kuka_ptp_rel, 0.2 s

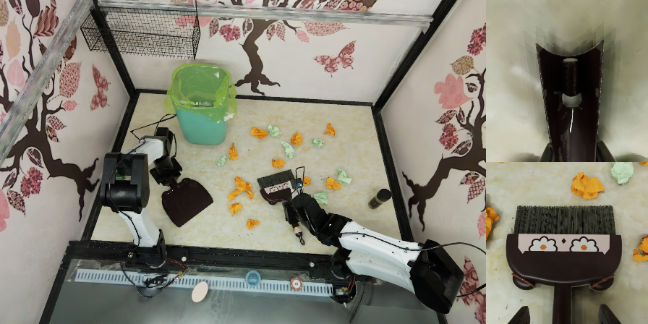R joints 51 54 16 -8 21 21, 209 -143 67, 69 28 -67, 37 -93 -1, 55. L joints 2 101 58 -48 1 -39, 287 313 17, -2 0 -100, 65 -76 -2, 30. Camera -177 28 983, 51 1 -86, 5 -100 2

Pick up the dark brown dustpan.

R: GRIP(55.0)
L: PTP_REL {A1 0.88, A2 -1.98, A3 1.56, A4 -3.39, A5 0.38, A6 -3.99}
L: GRIP(0.0)
